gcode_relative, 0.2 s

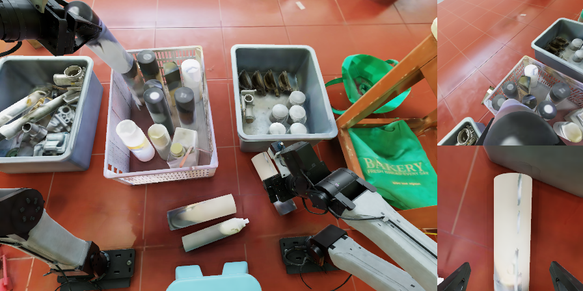R 192 -215 85, 32 11 -94, 34 -94 0, 88. L 442 215 414, 66 -50 -57, -69 -70 -18, 46. Camera 45 -1 717, 39 -6 -92, -6 -100 4

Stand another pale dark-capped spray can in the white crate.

T1 G91 G1 X4.4 Y0.3 Z-24.3 A-0.4 B1.0 C-0.2 S88.1
T2 G91 G1 X-1.1 Y1.0 Z-16.7 A-0.4 B3.6 C0.9 S5.1
